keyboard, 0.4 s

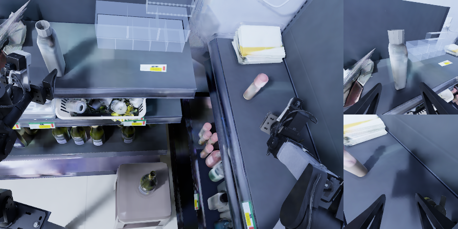R 532 756 398, 47 62 63, 85 -11 -52, 64. L -248 637 436, 23 14 96, 97 1 -23, 76. Camera 828, 16 88 45, 98 -18 0

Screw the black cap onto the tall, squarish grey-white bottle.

R> d27 r2 s42 k9 j6 L> x1
